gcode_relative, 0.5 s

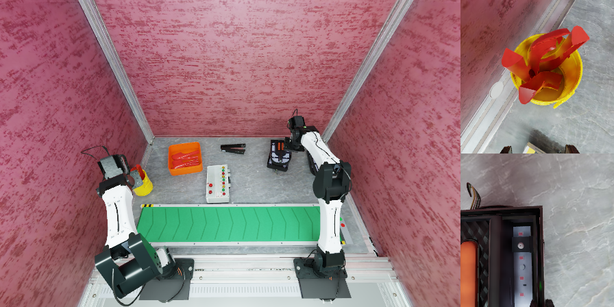R 546 -280 126, 41 -14 -90, -22 -97 5, 3. L 293 480 205, 52 33 -79, 52 -85 -1, 35. Camera -120 67 892, 64 -1 -77, -1 -100 1

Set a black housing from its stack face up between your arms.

T1 G91 G1 X1.4 Y-0.8 Z1.5 A-0.2 B-0.2 C0.0 S0.0
T2 G91 G1 X0.0 Y0.0 Z0.0 A0.0 B0.0 C0.0 S34.2
